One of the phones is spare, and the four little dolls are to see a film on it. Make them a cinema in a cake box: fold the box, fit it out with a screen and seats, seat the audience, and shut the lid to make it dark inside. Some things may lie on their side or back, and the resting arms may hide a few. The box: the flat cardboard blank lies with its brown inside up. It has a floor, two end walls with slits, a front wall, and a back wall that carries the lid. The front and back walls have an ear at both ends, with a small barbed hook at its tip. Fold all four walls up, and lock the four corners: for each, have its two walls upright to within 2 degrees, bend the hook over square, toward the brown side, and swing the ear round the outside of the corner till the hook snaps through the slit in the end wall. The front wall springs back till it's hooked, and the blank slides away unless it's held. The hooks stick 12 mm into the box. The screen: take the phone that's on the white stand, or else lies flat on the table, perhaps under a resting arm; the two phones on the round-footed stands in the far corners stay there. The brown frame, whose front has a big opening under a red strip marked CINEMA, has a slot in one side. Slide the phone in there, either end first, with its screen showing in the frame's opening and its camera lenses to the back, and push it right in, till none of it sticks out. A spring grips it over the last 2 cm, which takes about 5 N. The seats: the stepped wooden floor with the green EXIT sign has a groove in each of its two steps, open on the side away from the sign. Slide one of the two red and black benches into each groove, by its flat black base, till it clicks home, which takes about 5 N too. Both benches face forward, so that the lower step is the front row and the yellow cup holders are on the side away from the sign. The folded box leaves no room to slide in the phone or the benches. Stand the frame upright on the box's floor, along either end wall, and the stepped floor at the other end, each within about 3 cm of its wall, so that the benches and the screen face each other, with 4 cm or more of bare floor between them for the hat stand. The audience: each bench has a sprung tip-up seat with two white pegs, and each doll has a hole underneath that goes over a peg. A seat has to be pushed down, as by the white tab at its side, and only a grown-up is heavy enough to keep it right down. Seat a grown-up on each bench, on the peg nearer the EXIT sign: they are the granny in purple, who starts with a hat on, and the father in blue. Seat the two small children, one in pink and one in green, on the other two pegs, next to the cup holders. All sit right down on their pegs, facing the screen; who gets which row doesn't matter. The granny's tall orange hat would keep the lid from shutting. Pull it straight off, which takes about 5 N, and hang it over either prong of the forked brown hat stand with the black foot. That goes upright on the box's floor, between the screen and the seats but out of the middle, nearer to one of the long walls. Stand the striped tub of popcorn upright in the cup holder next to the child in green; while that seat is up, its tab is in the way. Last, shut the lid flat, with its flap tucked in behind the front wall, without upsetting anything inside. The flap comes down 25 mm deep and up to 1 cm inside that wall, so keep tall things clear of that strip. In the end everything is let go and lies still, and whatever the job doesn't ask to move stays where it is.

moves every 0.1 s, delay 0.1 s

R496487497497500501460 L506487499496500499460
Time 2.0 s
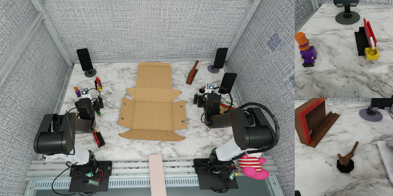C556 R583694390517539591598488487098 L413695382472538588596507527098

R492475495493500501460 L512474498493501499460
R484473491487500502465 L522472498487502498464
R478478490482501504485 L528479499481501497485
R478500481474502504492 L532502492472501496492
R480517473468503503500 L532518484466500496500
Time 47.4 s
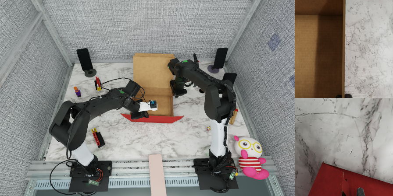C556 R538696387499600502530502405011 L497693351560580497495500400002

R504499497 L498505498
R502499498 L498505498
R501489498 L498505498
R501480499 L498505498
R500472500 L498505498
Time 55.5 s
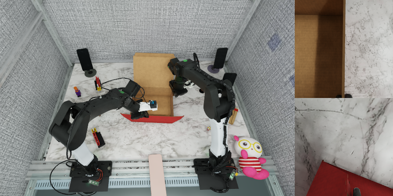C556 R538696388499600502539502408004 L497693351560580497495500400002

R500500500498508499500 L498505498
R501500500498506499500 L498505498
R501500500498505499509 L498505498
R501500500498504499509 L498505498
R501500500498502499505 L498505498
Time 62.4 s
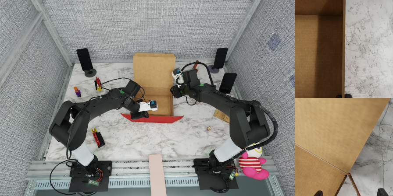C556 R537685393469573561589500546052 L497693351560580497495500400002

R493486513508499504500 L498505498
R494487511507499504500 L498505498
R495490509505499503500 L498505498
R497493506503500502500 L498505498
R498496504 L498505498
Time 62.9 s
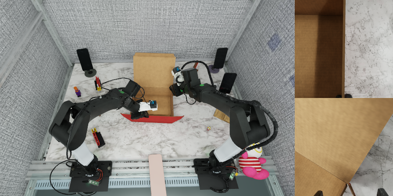C556 R535682396466568565588500547052 L497693351560580497495500400002

R499498503 L498505498
R499499502 L498505498
L498505498
L498505498
R499508501 L498505498
R499516501 L498505498
R499524501 L498505498
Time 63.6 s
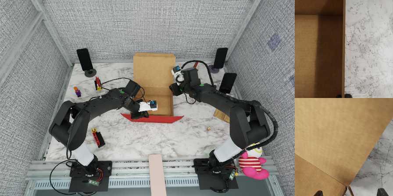C556 R535681397465566566588499547052 L497693351560580497495500400002

R500534498 L498505498
R500538496497500498500 L498505498
R500534497 L498505498
R499526498 L498505498
R500519498 L498505498
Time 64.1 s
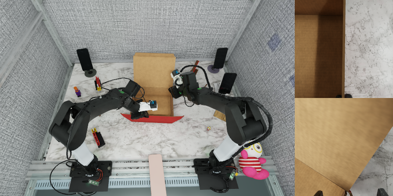C556 R535689397466567566588499547052 L497693351560580497495500400002

R501515497 L498505498
R500513496498500499494 L498505498
R500513494498500499494 L498505498
R499515491496501498488 L498505498
R498516488496502498491 L498505498
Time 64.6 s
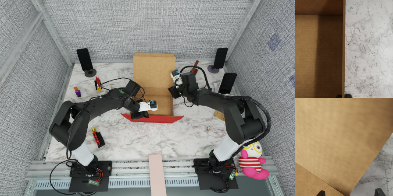C556 R535690398465565567588499547044 L497693351560580497495500400002

R498515487494509497487 L498505498
R500514487493515497491 L498505498
R503513489491520497488 L498505498
R505513488489522497492 L498505498
R504514487487523497489 L498505498
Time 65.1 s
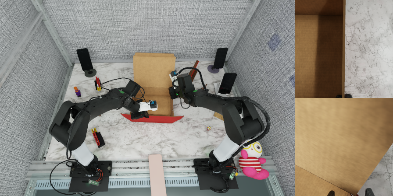C556 R533690397474566570593499536027 L497693351560580497495500400002

R504516486486524497492 L498505498
R507518488486525496490 L498505498
R509518489487525496493 L498505498
R513518490488523496493 L498505498
R515516490489522495500 L498505498
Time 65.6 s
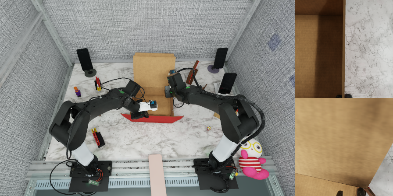C556 R530690395489573567599503513011 L497693351560580497495500400002

R514513492492516495491 L498505498
R512512492494511495493 L498505498
R511512492495507495500 L498505498
R509511493496505494500 L498505498
R508510494497504494500 L498505498
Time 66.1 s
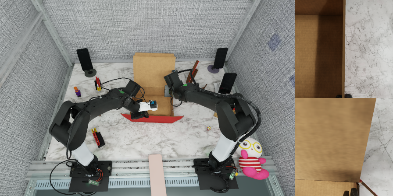C556 R532691394497577564600504499000 L497693351560580497495500400002

R507510495497503495500 L498505498
R506508496497502496500 L498505498
R506507497498502496500 L498505498
R506507497498501496500 L498505498
R506506497498501497500 L498505498
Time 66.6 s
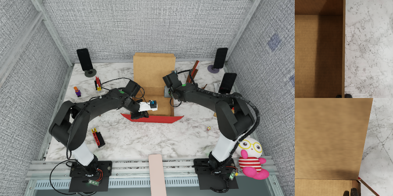C556 R532692393500577564600502497000 L497693351560580497495500400002

R505506497498501498500 L498505498
R504505497 L498505498
R504505497 L498505498
R503504498 L498505497
R502503498 L498505497
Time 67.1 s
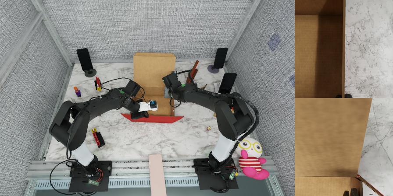C556 R532692393502578563600500497000 L497693351560580497495500400002

R502503498 L498505497
R502503498 L498505497
R502503498 L498505497
R502503498 L498505497
R502503498 L498505498
R502503498 L498505497
R502503498 L498505498
R501502499 L498505497
R499499501 L498505497
R497496504 L498505497
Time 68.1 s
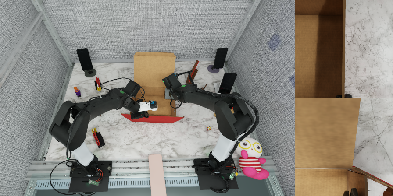C556 R534695391504580560600498496000 L497693351560580497495500400002

R496494504 L498505497
R496494504 L498505497
R492491503 L498505497
R489489502 L498505497
R487479502 L498505497
R488469502 L498505497
R488459503503499502500 L498505497
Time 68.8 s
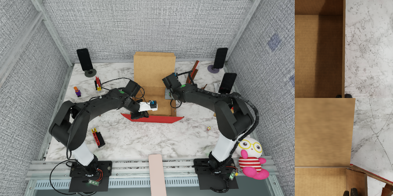C556 R534693391504580560600498495000 L497693351560580497495500400002

R491454502503499502500 L498505497
R493463500502499502500 L498505497
R494471499503499502500 L498505497
R497479491495499502530 L498505497
R499481485488499503530 L498505497
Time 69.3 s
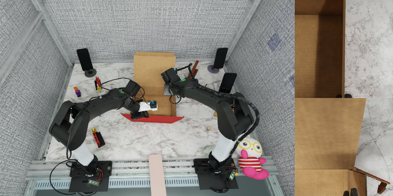C556 R533687391506581558600497495005 L497693351560580497495500400002

R498482481483499504520 L498505497
R497489476478499505500 L498505497
R500499471474499503500 L498505497
R500505467471499502500 L498505497
R500505466472499502500 L498505497
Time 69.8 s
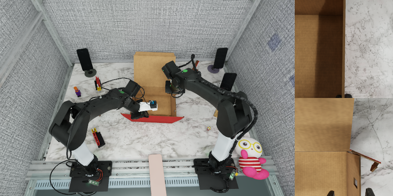C556 R533682387504591541600498495029 L497693351560580497495500400002

R500502468475499503500 L498505497
R499500472478499503500 L498505497
R498498479484499503500 L498505497
R496497482487499503500 L498505497
R496496482488499504500 L498505497
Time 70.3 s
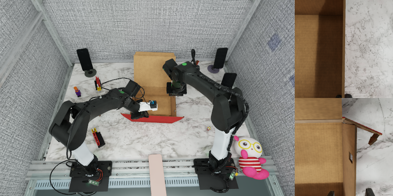C556 R535684379504599516600497495029 L497693351560580497495500400002

R496496483487499504500 L498505497
R497496484487499504500 L498505497
R497496485487498503500 L498505497
R496496487490498503500 L498505497
R495495489493498503500 L498505497
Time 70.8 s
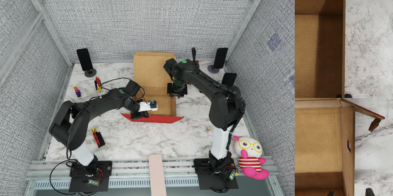C556 R535684376502600504600498493029 L497693351560580497495500400002

R495495491495498503500 L498505497
R495494493497497503500 L498505497
R494494495497498503500 L498505497
R494494495498498503500 L498505497
R495495496498498502500 L498505497
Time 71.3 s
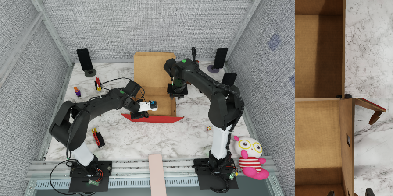C556 R535683374501600502600499494029 L497693351560580497495500400002

R497498496 L498505497
R498499497 L498505497
L498505497
L498505497
L498505497
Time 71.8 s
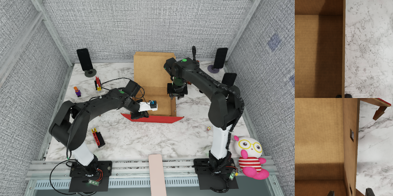C556 R534683374500600500600500495029 L497693351560580497495500400002

L498505497
L498505497
L498505497
L498505497
L498505497
L498505497
R501507501 L498505497
R502515501 L498505497
R503522501 L498505497
R503526499 L498505497
R503526501 L498505497
R503525503 L498505497
R502518503 L498505497
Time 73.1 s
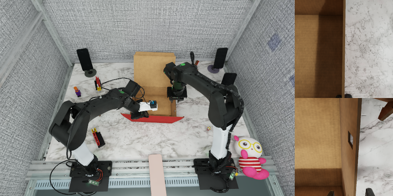C556 R535690372501600498600499495029 L497693351560580497495500400002

R501510504 L498505497
R497504503502500501495 L498505497
R494502501501500501495 L498505497
R493502500500500501490 L498505497
R492501500500500501493 L498505497
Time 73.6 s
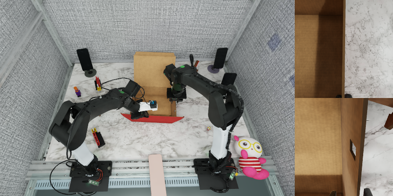C556 R535693373501600500600499496023 L497693351560580497495500400002

R490500500500500501494 L498505497
R489498501 L498505497
R487498501 L498505497
R484498501 L498505497
R483498501502500503500 L498505497
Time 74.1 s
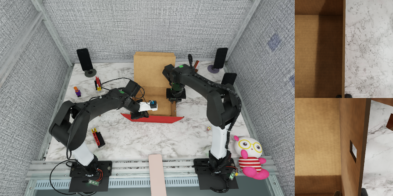C556 R535693373503600498600497496017 L497693351560580497495500400002

R481498501502500504500 L498505497
R482498501502500504500 L498505497
R483499501502500505500 L498505497
R484499501502500505500 L498505497
R485499501501500505500 L498505497
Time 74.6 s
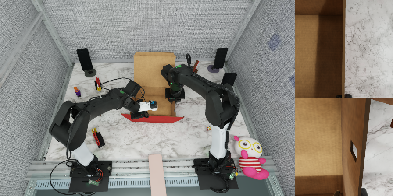C556 R534693373505600499600495496017 L497693351560580497495500400002

R485499501501500505500 L498505497
R485499501502500505500 L498505497
R492496501501500505500 L498505497
R502493501501500504500 L498505497
R504485501501501504500 L498505497
R504476501501500504500 L498505497
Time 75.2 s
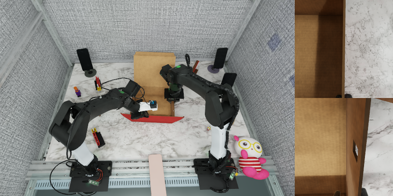C556 R533693373504600499600496496017 L497693351560580497495500400002

R504468501501500503500 L498505497
R505462501 L498505497
R508470499 L498505497
R512481496 L498505497
R517489493498500496500 L498505497
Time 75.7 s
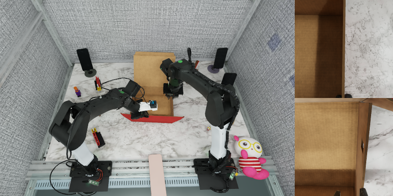C556 R529686376497600502600504495017 L497693351560580497495500400002

R517490494499500496500 L498505497
R516490496500500496500 L498505497
R516491497501500496500 L498505497
R513491497501500497500 L498505497
R511492499 L498505497
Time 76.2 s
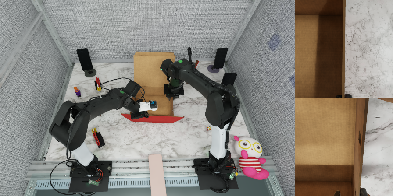C556 R530685374498600499600502496017 L497693351560580497495500400002

R509496500 L498505497
R506500501 L498505497
R503503500 L498505497
R501503500 L498505497
R500503500 L498505497
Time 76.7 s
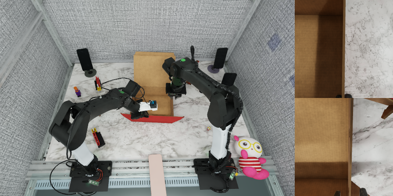C556 R532682374499600501600501496017 L497693351560580497495500400002

R500503500 L498505497
R500503500 L498505497
R500503500 L498505497
R500502500 L498505497
R500502500 L498505497
L498505497
L498505497
L498505497
L498505497
L498505497
L498505497
L498505497
R499494500499493503540 L498505497
R499488499498486507540 L498505497
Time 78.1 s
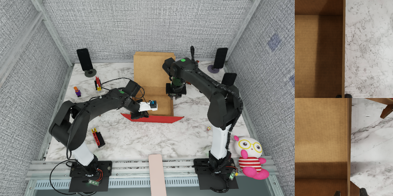C556 R533683374499600500600501497035 L497693351560580497495500400002

R498482500498480510540 L498505497
R497476500499477513530 L498505497
R496474502501474515521 L498505497
R496476503501473516507 L498505497
R497477505503473517500 L498505497
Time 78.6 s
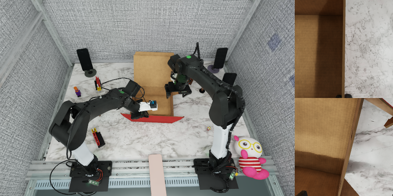C556 R535680375490599497598510517085 L497693351560580497495500400002

R497478508504473517500 L498505497
R498481509505472518500 L498505497
R498482510506472518500 L498505497
R498486512507472518500 L498505497
R498489513507473518500 L498505497
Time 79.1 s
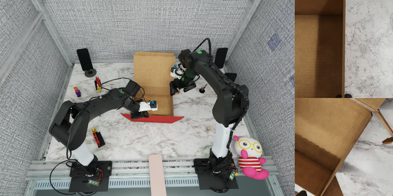C556 R539676379475597496586524545085 L497693351560580497495500400002

R498491514507473518500 L498505497
R498495515507473518500 L498505497
R497498513507473518500 L498505497
R496499512508473518500 L498505497
R495500510509473519500 L498505497
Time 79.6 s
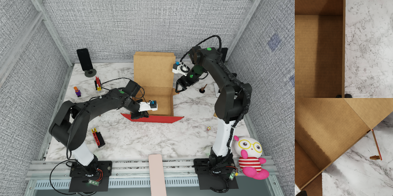C556 R544675385460592496565531570085 L497693351560580497495500400002

R495500510509474519500 L498505497
R494501509510475519500 L498505497
R494502509510475520500 L498505497
R493504507510475520500 L498505497
R492506506510476521500 L498505497
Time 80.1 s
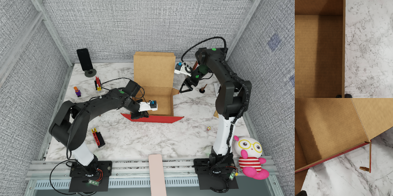C556 R547678390447585493537530588085 L497693351560580497495500400002

R491508504510477521500 L498505497
R490509502511477522500 L498505497
R490512500511478522500 L498505497
R490515499511478522500 L498505497
R490517497509480521500 L498505497
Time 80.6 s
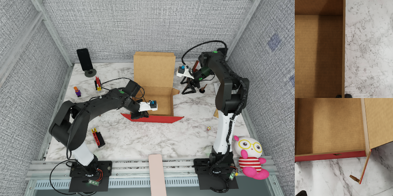C556 R547684392434574488503519598085 L497693351560580497495500400002

R490516497508483520500 L498505497
R490512496506486518500 L498505497
R491506496504491515500 L498505497
R491504496503493513500 L498505497
R492504496502494513500 L498505497
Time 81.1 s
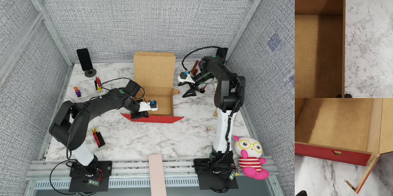C556 R546690392427567484485508599085 L497693351560580497495500400002

R492507497501494513500 L498505497
R493509497501494513500 L498505497
R494508497500494512500 L498505497
R494503496499496510500 L498505497
R493499496497498508500 L498505497
